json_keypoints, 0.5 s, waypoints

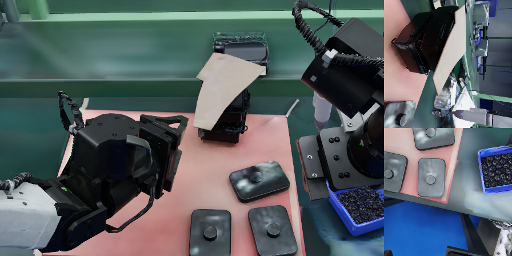R 136 -148 230, 39 10 -92, 21 -98 -2, 89. L 278 66 145, 84 -46 -30, 24 -20 95, 56. Camera -249 1 704, 70 5 -71, 4 -100 -4
{"right": {"points": [89.2, -160.7, 339.3, 124.5, -95.1, 230.7, 147.4, -201.2, 228.3]}, "left": {"points": [177.2, 120.2, 181.0, 286.7, 58.0, 180.9, 268.5, 73.1, 108.2]}}

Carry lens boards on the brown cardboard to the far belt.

{"right": {"points": [89.2, -148.2, 333.3, 127.4, -84.9, 224.4, 148.5, -191.1, 223.8]}, "left": {"points": [175.6, 108.2, 175.1, 288.0, 52.8, 187.7, 273.7, 59.5, 112.9]}}
